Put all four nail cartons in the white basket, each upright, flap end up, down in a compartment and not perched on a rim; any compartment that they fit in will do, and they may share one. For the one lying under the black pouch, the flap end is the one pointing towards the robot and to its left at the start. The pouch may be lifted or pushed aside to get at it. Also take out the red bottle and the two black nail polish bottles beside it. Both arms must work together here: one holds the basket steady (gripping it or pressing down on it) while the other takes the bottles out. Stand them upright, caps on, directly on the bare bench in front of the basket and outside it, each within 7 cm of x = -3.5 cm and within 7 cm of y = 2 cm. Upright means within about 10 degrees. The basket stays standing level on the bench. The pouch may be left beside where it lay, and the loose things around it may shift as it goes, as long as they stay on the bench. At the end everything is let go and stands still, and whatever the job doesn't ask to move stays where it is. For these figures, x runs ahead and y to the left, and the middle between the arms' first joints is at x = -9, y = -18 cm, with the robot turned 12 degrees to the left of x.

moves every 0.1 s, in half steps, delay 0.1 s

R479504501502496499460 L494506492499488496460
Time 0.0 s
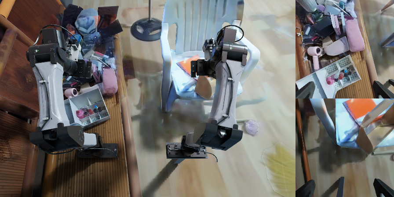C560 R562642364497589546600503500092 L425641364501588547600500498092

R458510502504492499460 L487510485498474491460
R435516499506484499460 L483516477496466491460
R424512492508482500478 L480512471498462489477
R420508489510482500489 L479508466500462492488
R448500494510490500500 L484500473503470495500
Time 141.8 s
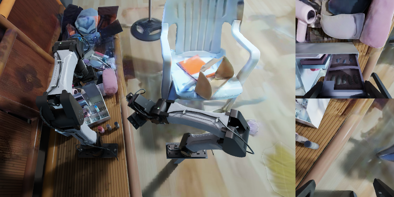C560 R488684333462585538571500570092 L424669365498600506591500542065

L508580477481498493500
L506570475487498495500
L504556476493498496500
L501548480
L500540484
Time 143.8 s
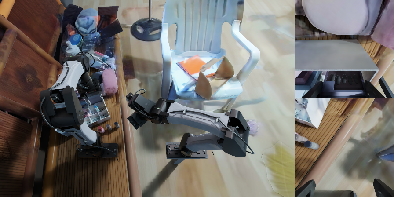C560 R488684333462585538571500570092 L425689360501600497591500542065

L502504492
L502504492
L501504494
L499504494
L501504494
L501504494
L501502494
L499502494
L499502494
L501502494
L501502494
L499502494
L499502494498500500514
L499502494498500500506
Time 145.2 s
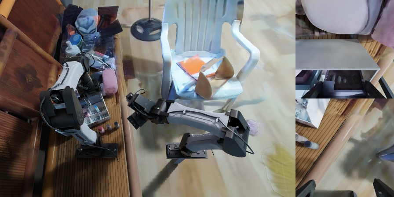C560 R488684333462585538571500570092 L425689360502600496591500542068

hold
L500492510
L499492512
L499492512
L499492512
L500476508512500501500
L501460504520500503500
L501448502524500504500
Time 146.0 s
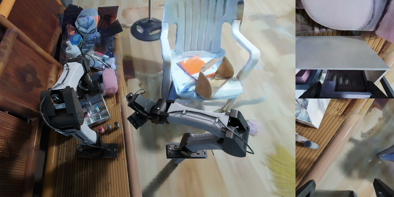C560 R488684333462585538571500570092 L425690358502600495591501543072

L502440500526500504500
L500442490519500507500
L499442479515496508500
L501428478514496512500
L503416478513496513500
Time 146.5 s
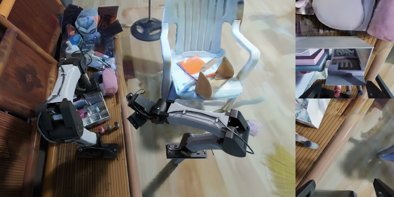C560 R488684333462585538571500570092 L426680356500600507590497543071

L505420487513498513520
L500434490511498513520
L494460490507498512510
L492478492503498511500
L489486495503498511500
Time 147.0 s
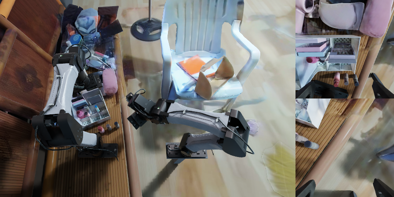C560 R488684333462585538571500570092 L428668355498599513591497542091

L490486500506498510500
L489486502506498510500
L489486502506498510500
L491488502506498508500
L493490502505498505500
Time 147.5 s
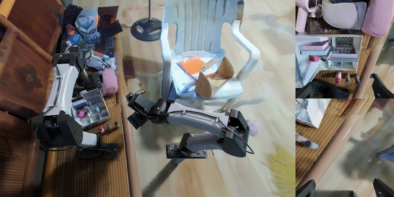C560 R488684333462585538571500570092 L427667354494599514590499543091

L495496503
hold
hold
hold
hold
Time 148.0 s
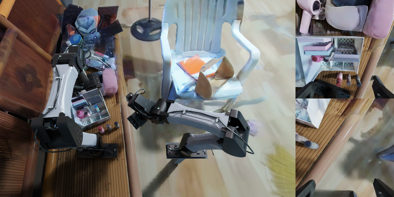C560 R488684333462585538571500570092 L427667354493599515590500544091

hold
hold
hold
hold
hold
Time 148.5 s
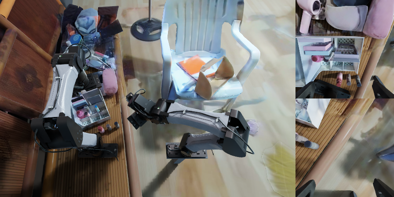C560 R488684333462585538571500570092 L427667354493599515590500544091

hold
hold
hold
hold
hold
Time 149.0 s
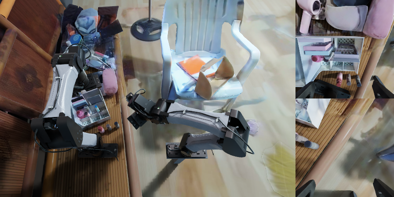C560 R488684333462585538571500570092 L427667354493599515590500544091

done
